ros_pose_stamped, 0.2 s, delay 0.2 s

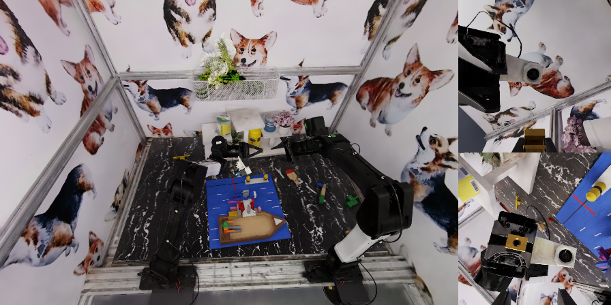R 393 -128 246, 35 73 -59, -69 -23 -69, 33. L 437 -70 214, -9 -99 10, 55 -13 -82, 14. Camera -145 74 863, 66 -1 -75, -3 -100 -2
right_pose: {position: {x: 0.3929, y: -0.1277, z: 0.2464}, orientation: {x: -0.784, y: 0.426, z: 0.021, w: 0.451}}
right_gripper: {position: 0.0329}
left_pose: {position: {x: 0.4374, y: -0.0705, z: 0.2144}, orientation: {x: 0.227, y: 0.632, z: -0.717, w: 0.185}}
left_gripper: {position: 0.0139}

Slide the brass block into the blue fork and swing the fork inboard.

right_pose: {position: {x: 0.4137, y: -0.1236, z: 0.2487}, orientation: {x: -0.734, y: 0.473, z: 0.065, w: 0.482}}
right_gripper: {position: 0.0335}
left_pose: {position: {x: 0.4366, y: -0.0715, z: 0.2223}, orientation: {x: 0.250, y: 0.619, z: -0.718, w: 0.199}}
left_gripper: {position: 0.0000}
